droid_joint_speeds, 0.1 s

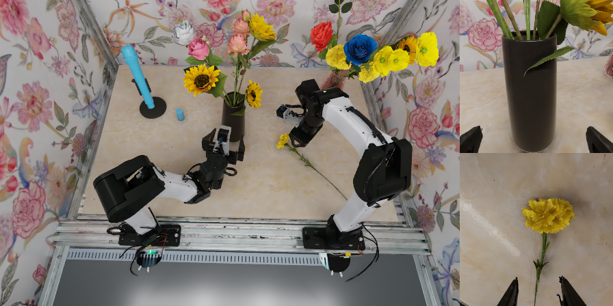R joints 18 99 81 -68 -3 -32, 313 -193 115, 6 8 -99, 77 -64 -1, 41. L joints -56 91 26 57 -43 -5, 306 54 150, 97 -23 -10, -23 -97 -1, 93. Camera -157 45 907, 46 0 -89, 2 -100 1

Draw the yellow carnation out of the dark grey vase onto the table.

[0.00, 0.00, 0.00, -0.01, 0.00, 0.00, 0.55, 0.00, 0.01, 0.00, 0.01, -0.01, 0.00, 0.00]
